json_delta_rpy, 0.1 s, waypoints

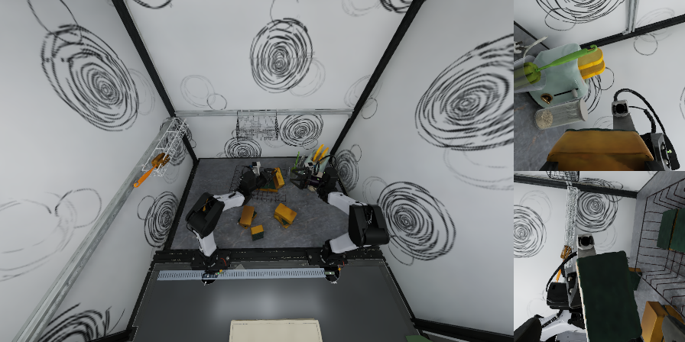R 363 -147 249, 38 93 -4, 10 -9 -99, 92. L 392 -43 244, 58 -81 -2, -23 -18 96, 53. Camera -129 65 889, 64 -1 -77, -2 -100 0

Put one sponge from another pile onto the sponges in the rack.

{"right": {"position": {"x": -21.6, "y": 0.7, "z": 8.0}, "rotation": {"roll": 0.3, "pitch": -5.8, "yaw": 4.8}, "grip": 1.00}, "left": {"position": {"x": 0.3, "y": 3.8, "z": 12.7}, "rotation": {"roll": -6.1, "pitch": -1.1, "yaw": -1.0}, "grip": 0.20}}
